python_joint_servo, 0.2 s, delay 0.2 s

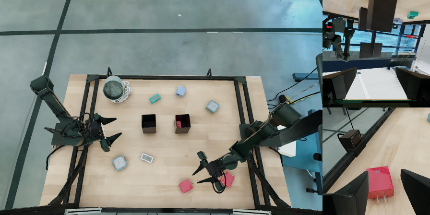R joints 42 97 24 49 12 10, -230 -136 94, -42 81 -40, 90 43 -7, 35. L joints -51 30 0 17 -75 -21, -10 243 181, 40 -92 -6, 91 40 -14, 80. Camera -302 38 1056, 41 -1 -91, 0 -100 1
right.servo_j([0.733, 1.693, 0.419, 0.860, 0.201, 0.170])
right.gripper.move(0.035)
left.servo_j([-0.891, 0.529, 0.000, 0.291, -1.314, -0.364])
left.gripper.move(0.080)

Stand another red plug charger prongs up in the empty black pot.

right.servo_j([0.765, 1.695, 0.389, 0.918, 0.220, 0.088])
right.gripper.move(0.036)
